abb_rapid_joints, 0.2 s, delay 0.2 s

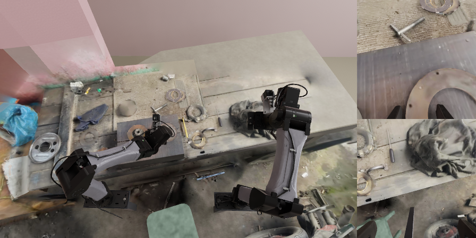R joints -14 76 98 -85 -4 -11, 270 -362 299, 44 -2 -90, -4 -100 0, 92. L joints -51 91 55 -18 -33 -39, 314 73 108, 74 -2 -67, -3 -100 0, 39. Camera -95 -46 976, 48 2 -87, 2 -100 -1
T_ROB_R: MoveAbsJ [-14.2,76.5,98.0,-85.2,-4.4,-11.1], vmax, fine, tool0;
T_ROB_R: g_MoveTo 91.9;
T_ROB_L: MoveAbsJ [-51.2,90.7,54.6,-18.2,-33.5,-39.0], vmax, fine, tool0;
T_ROB_L: g_MoveTo 38.7;

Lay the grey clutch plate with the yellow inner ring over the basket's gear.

T_ROB_R: g_MoveTo 92.0;
T_ROB_L: MoveAbsJ [-50.9,89.7,58.6,-23.6,-33.1,-38.7], vmax, fine, tool0;
T_ROB_L: g_MoveTo 42.7;
